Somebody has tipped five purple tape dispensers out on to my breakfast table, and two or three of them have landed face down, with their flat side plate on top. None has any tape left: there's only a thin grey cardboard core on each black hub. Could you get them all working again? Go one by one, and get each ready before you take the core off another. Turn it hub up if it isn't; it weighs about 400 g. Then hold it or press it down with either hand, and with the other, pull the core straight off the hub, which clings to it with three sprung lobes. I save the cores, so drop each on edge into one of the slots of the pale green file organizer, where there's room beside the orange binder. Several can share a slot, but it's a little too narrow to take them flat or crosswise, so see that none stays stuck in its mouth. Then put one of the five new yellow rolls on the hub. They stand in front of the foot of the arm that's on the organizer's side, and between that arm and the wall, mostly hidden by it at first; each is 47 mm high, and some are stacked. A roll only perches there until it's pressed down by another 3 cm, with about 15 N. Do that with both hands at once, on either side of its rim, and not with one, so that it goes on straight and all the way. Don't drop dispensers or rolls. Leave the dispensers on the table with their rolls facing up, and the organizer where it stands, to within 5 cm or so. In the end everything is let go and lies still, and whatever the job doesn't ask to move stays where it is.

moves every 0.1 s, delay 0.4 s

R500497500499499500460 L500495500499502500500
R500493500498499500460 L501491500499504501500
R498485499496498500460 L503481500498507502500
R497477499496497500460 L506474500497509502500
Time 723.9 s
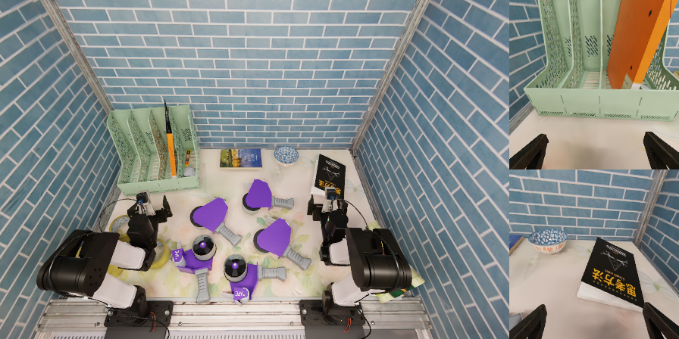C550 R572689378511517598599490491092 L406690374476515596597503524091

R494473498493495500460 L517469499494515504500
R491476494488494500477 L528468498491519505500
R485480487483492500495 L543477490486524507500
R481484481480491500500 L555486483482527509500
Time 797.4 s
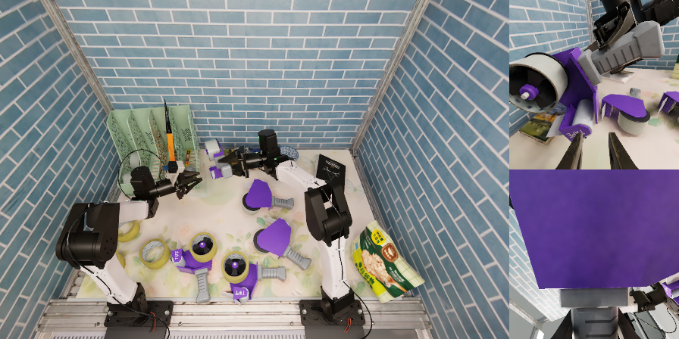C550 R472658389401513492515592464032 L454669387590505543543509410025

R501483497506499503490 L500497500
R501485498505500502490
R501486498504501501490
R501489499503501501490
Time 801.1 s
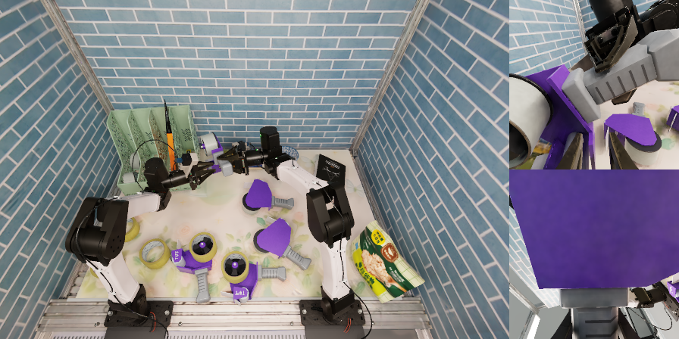C550 R472652387401508488511596473032 L468661391592500538538519409025

L505509506497498500500
L503509505497498500500
L501509505497498500500
L501508504
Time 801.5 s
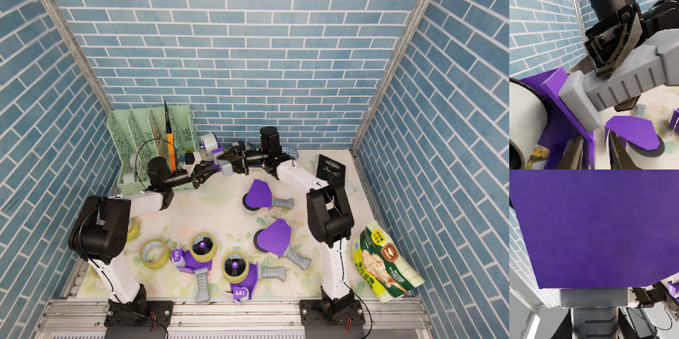C550 R472652387401508488511596473032 L470661392592499539538519409025

L501508504498499500474
L501508504498499500474
L502508501498500500491
L502508500499500501492
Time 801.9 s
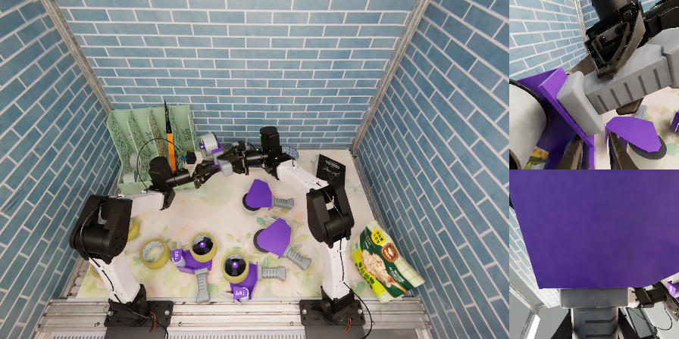C550 R472652387401508488511596473032 L471661392592500539539518410025

L502507500500500501492
R500498500 L502507499
R500497500 L502506499
R500497500 L501505498
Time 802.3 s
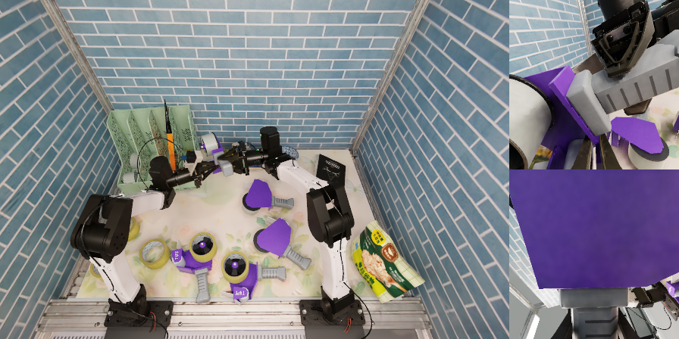C550 R472652387401508488511596473032 L470662394591500541540516410008

R500497500 L501505498
R501497500 L501505498
R500497500 L501505498
R500497500 L501505498
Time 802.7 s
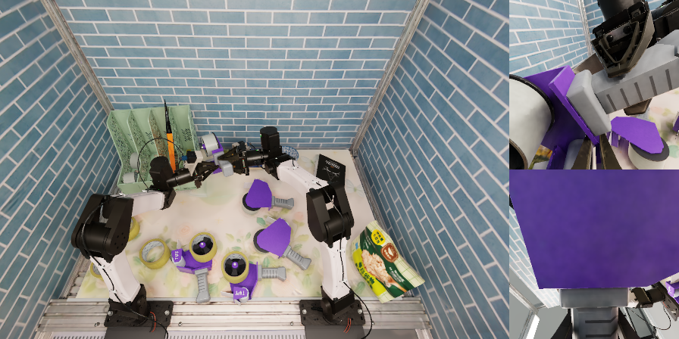C550 R473652387401508488511596473032 L470662394591500541540516410008

R500497500 L501505499
R501497500 L501505498
R500497500 L501505498500501501514
R500497500 L501505498500501501512
R500497500 L501504499499500501510
R501499498 L497496501
R501499498 L495490501
R501499498 L495489501
R501499498 L497489500
R500499498 L498489500
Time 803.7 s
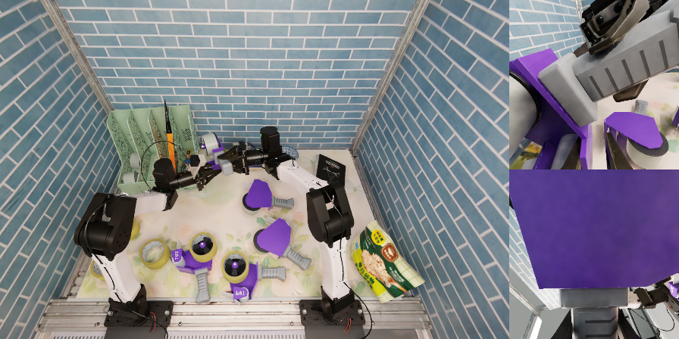C550 R472652388401508489511595472032 L472666393592502540539517409019

R500499498 L498490500
R500499498 L498490500
L499492500
L499494500
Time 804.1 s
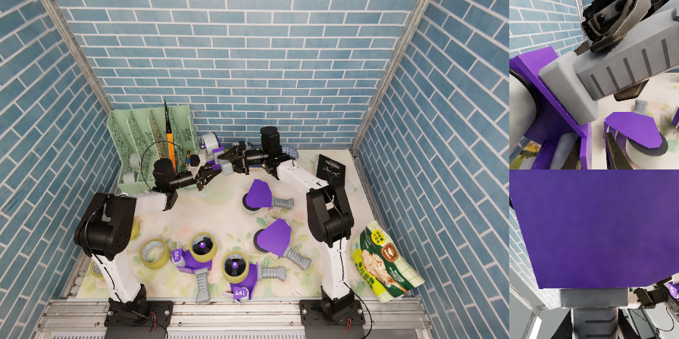C550 R472652388401508489511596473032 L472666393592502540539516409019

L499497501
L499498501
hold
hold
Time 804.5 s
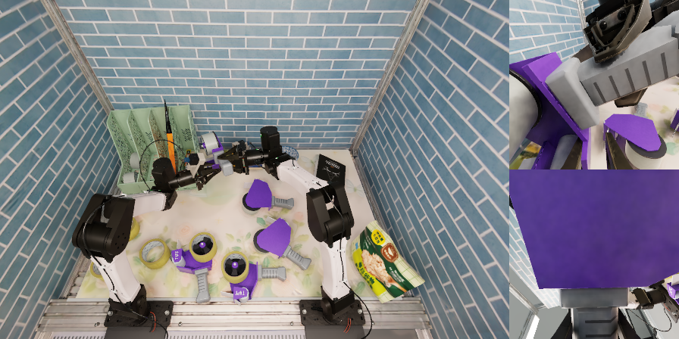C550 R472652388401508489511596474032 L472664393591502540540516410019

hold
hold
hold
hold
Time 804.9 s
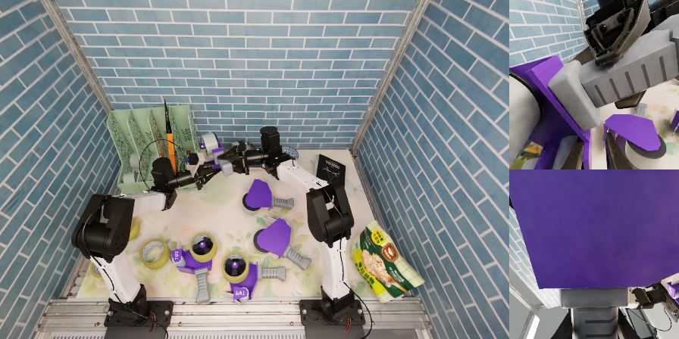C550 R472652387401508489511596474032 L471664393592501540539516409019

hold
hold
hold
L500503503
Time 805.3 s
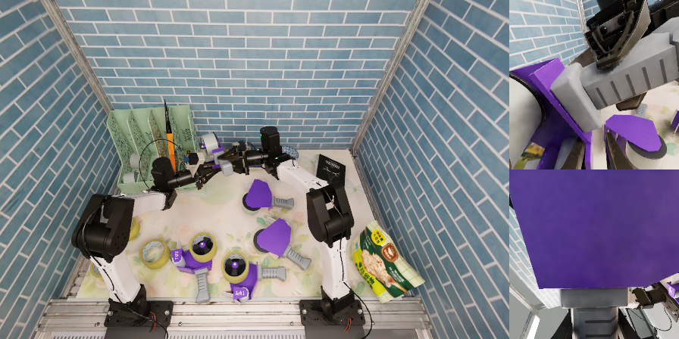C550 R472652387401508489511596473032 L472664393592501540539516410019

L500505505499499499500
L500506506
L500509505
L500511505497499499500
L500512504496499500500
L500512504496499500500
L500512503496499500500
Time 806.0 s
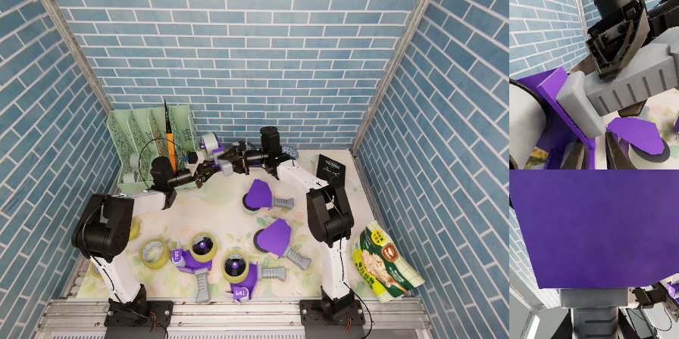C550 R472652387401508489511596473032 L471662394592499540540518410019

L500512503496499500500
L500511503497499500480
L500508502498500500480
L500504500499500500495
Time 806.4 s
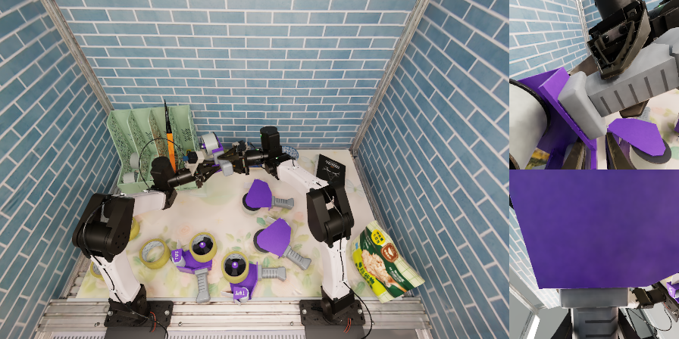C550 R472652387401508489511596473032 L471662394592499540540518410019

L500504500
L500504500
L500504500
L500504500
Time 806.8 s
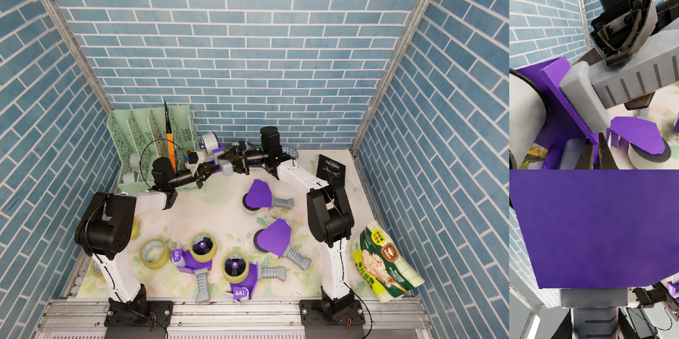C550 R473652387401508489511596473032 L471664394591499541540516410004

L500503500
L500503500
L500503500
L500503500
L500503500
L500503500
L500503500
L500503500
L500503500
L500503500
L500503500
L500503500
L500503500
L500503500
L500503500
L500503500
R500500500500500500524 L500502500
R500500500500500500524 L500502500
R500500500500500500521 L500502500
R500503499 L500495499
R500504499 L500495500
R500503499 L500495500
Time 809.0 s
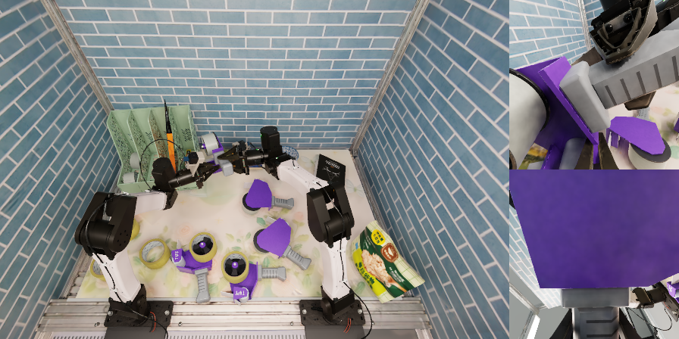C550 R473651388401508489510596475055 L472666394592501540539514409004

R509503500 L500495499
R517502501 L500495499
R529501501 L497495498499499501496
R542499503 L493494497497498503496
R542500505498503495500 L488493494494496506496
R537501506499505492500 L485491489493496509496
R531507506498507486500 L483490483490495512496
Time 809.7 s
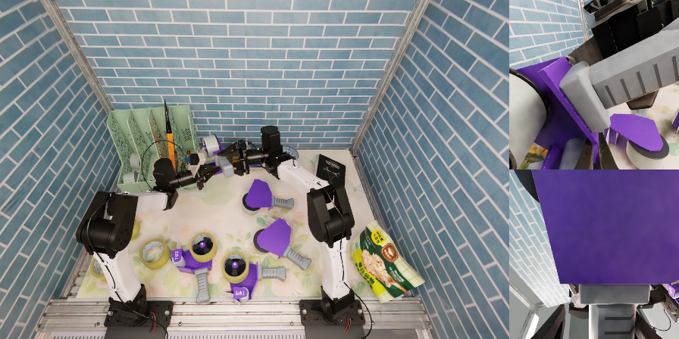C550 R474651387401508487511596474055 L472666394592501540540514409004

R525524504493508481500 L485479478492495513496
R524554507484511473500 L490467472494495515496
R528575511479515467500 L493462469495495516496
R531585515478517463500 L496468469493495517496
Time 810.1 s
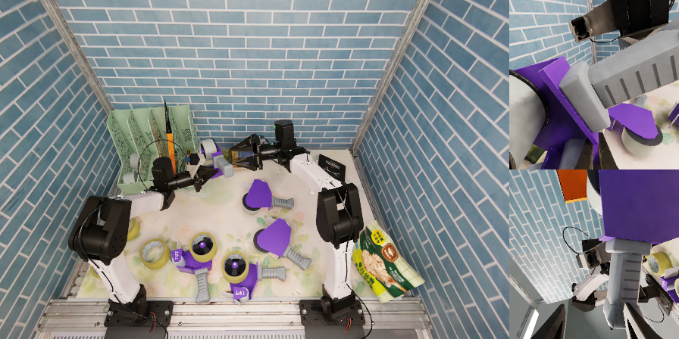C550 R487641390401509492510598485055 L467673393588518545545503411004

R533595519476518461500 L500473470492495517496
R533602519475519460500 L503479471491495517496
R533603517475519460500 L503483473490494517496
R534601514476519460500 L502485478491493516496
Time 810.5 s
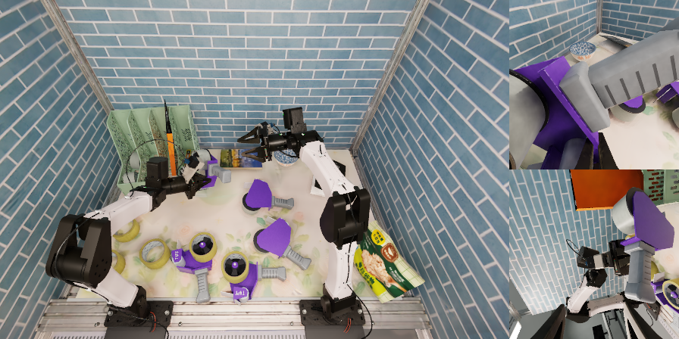C550 R494638392403525504525596488055 L462673383577543547553496415004

R535597514478518460500 L502486482492492515496
R535596513478518460500 L502487486492490515496
R536597511478519460500 L504489489491489514496
R534599506477519460500 L505493494491488514496
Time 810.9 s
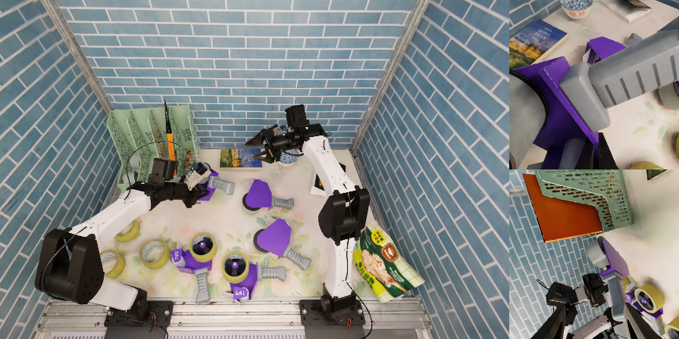C550 R501650399416551518547585475055 L462680371561570537559492419004

R532599501477519461500 L505501496489487514496
R528594497478517464500 L504508497488486514496
R527589493479516466500 L504509497487486514496
R524580490480514471500 L504509500488485514496
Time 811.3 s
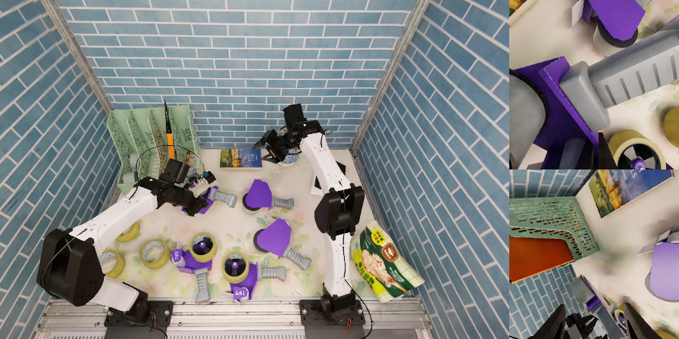C550 R509661406437572530562569464055 L461684363540587528565494424004

R522573488481512475500 L505509502488485514496
R520564486482509480500 L505507503490486513496
R518559485482507483500 L505505502491487511496
R516556484482505485500 L504500502494489508496
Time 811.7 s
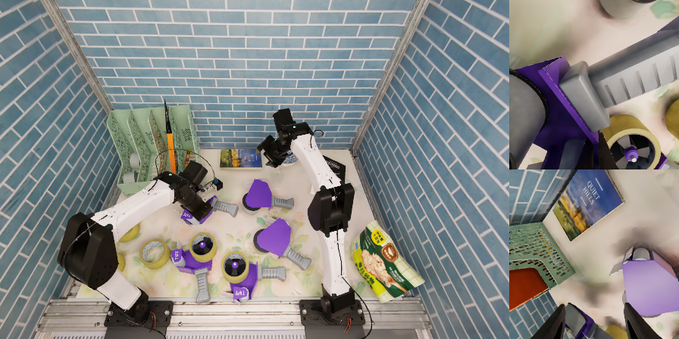C550 R511672409458585533570553452055 L460694359518598512573495432004

R514556483482504487500 L504496502496490506496
R513556482482503487500 L504491503499492502496
R513557481481503487500 L505487504501494500496
R512553482482503488500 L506486503502495499496
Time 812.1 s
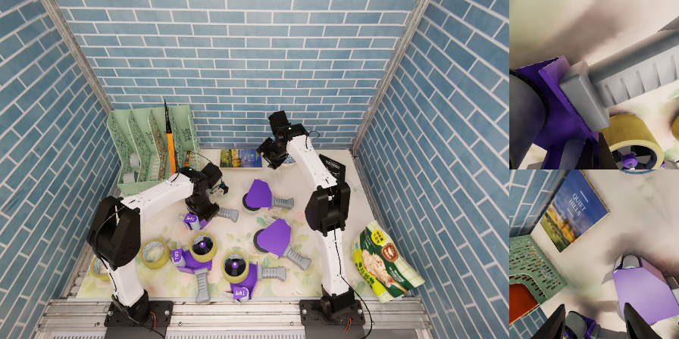C550 R513674410465587535571549448055 L460701358502600499579498438004

R510543483485502491500 L506486504503496498496
R508525486490501494500 L507486505503496498496
R505509491495500497500 L507487505503496498496
R502500497 L507488505503497498496
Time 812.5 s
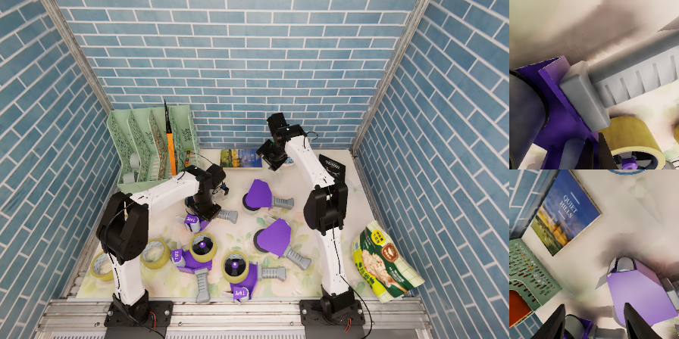C550 R514682409471591529572540444055 L460702358498600496581499441004

L505492503502498499496
R499498501 L502496500
R499498502 L500497499
R499498502 L499498500
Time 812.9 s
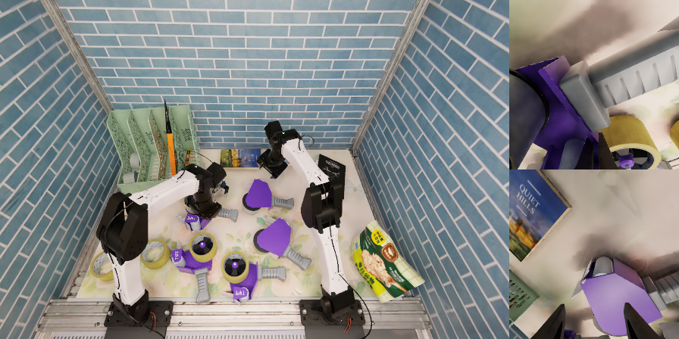C550 R517689405477595520574531440055 L461700360499600498582499443004

R499498502
R499498502 L500498501
R499498502 L500498501
R499498502 L500498501
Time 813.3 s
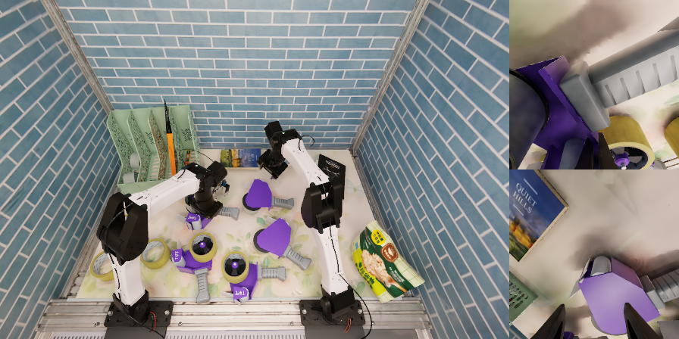C550 R517689405477595520574530440055 L461699359499600498583499444004

R499498502 L500498501
R499499501 L500498501
hold
hold
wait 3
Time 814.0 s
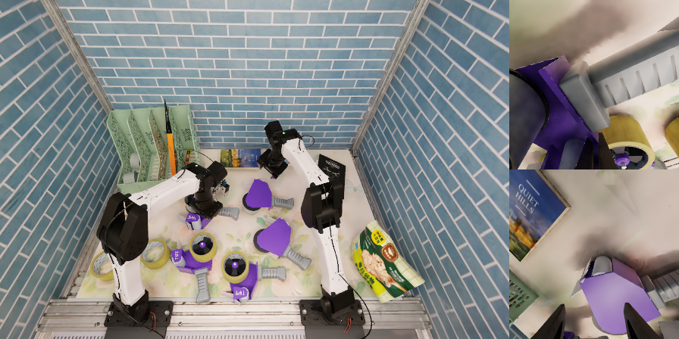C550 R517688405477595521574531440055 L461699359499600498583500444004

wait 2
L501506501
L501514501
L500523500
L499532498
L498533497
L499530498
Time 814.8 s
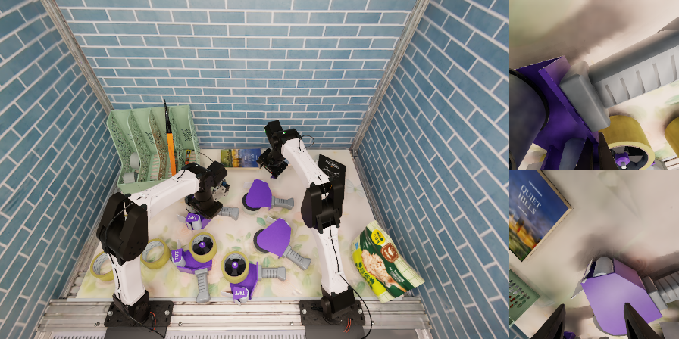C550 R517688405477595521574531440055 L462699360500600499583500444004

L499528499
L499529498
L498531497497500501496
L498532496497500502496
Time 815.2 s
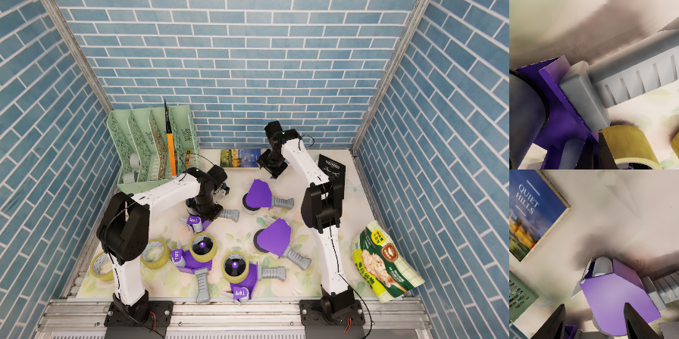C550 R517689405477595521574531440055 L462705360500600500583500444004

L498528495496500502496
L498525495496500502496
L497522495496500502496
L496521494496500502496
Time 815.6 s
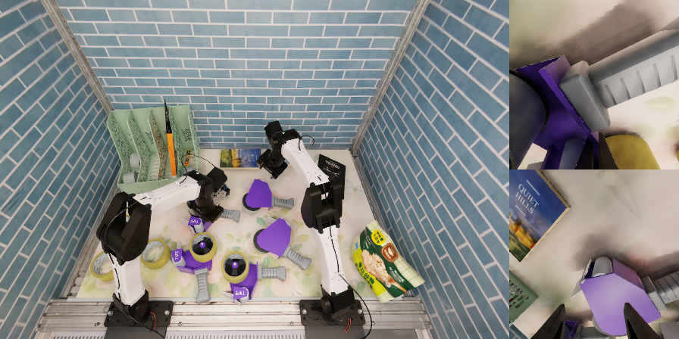C550 R517689405477595521574531440055 L462708360502600502583500444004

L496520493495500503522
L496520493495500503522
L497518493495500502516
L497516492495500502500
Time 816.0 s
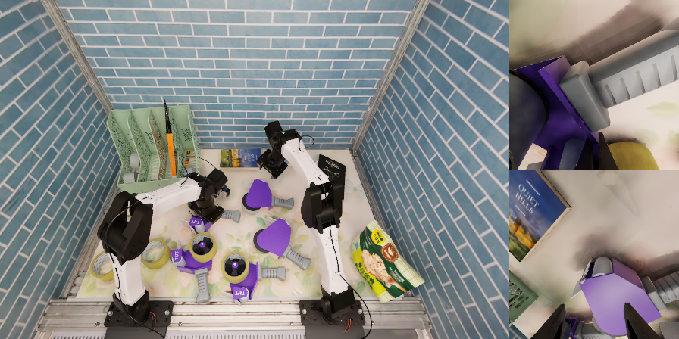C550 R517689405477595521574531440055 L462709361502600503583500444004

L497511492495500502500
L499505495497500501500
L499501497
L500500498
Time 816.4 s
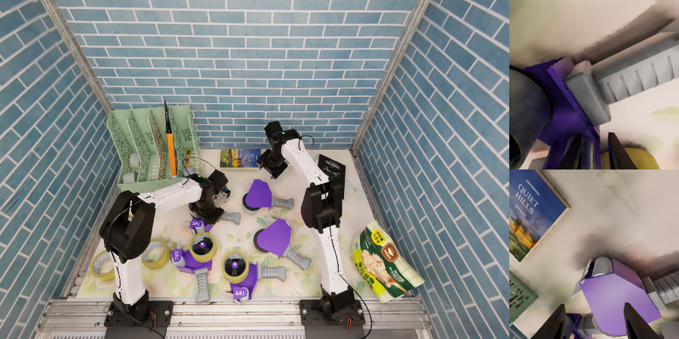C550 R517689405477595521574531440055 L462712360500600501583500444025

L500492498
L499484498
L499467498
L499452498
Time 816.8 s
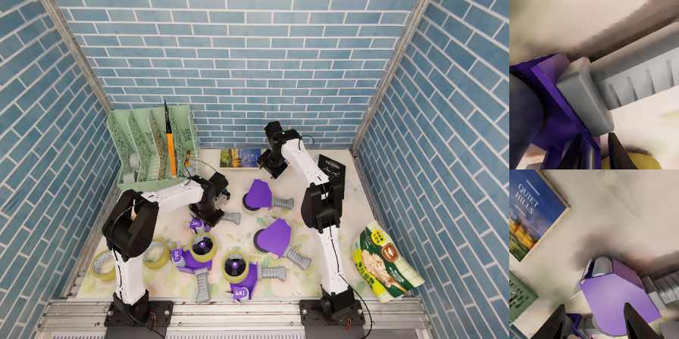C550 R517689405477595521574531440055 L462714360500600500583500444025

L500444500502503496500
L498442500505505493500
R498492499500499500460 L492451502507511488500
R495486497500498500460 L487460507510516484500
R483482489500495500464 L482472513512519481540
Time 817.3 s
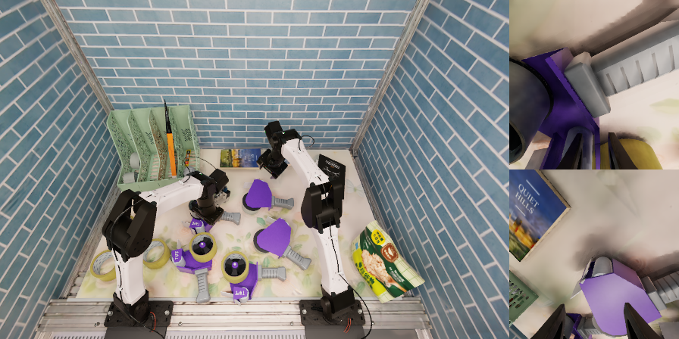C550 R517689405477595521574531440055 L462706360499600499582500443025

R472484481500492500484 L482481515513522480540
R457496468498488499500 L487485519515524478540
R448498461498486499500 L490485522517525476527
R445500457499486500500 L491484522518526475516
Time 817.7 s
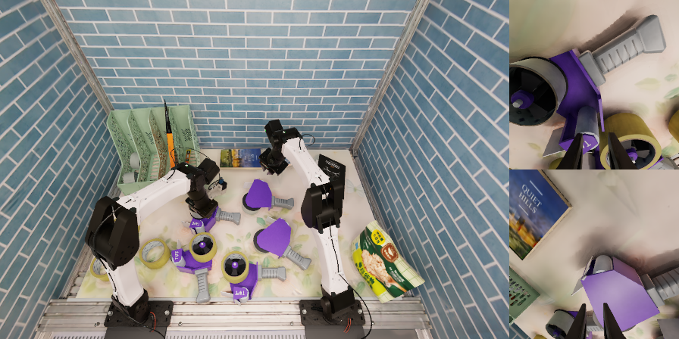C550 R516684405476595522574533441004 L457695361511599504576494435045

R445498459501486501500 L492483523519527475500
R446499461503487502500 L492483522520527475500
R445500465504488503500 L492484521520527475500
R446505467503489503500 L493490518519527475500
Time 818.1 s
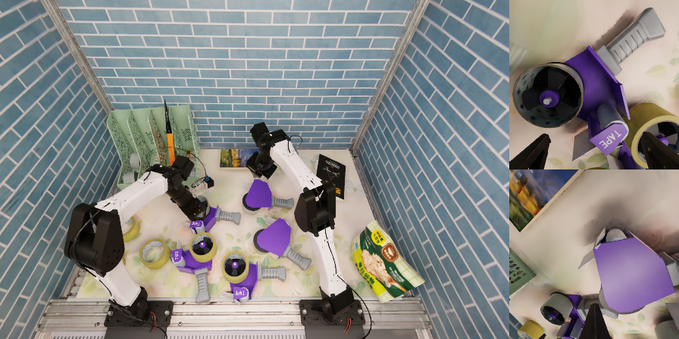C550 R500686394475596515583529452000 L448696365531595508561487422090

R446507469503489503500 L493496517517527475500
R455512475502491502500 L497498514517525477500
R464521480501493501500 L500495513517522479500
R478527489500496500500 L505491509515517483500
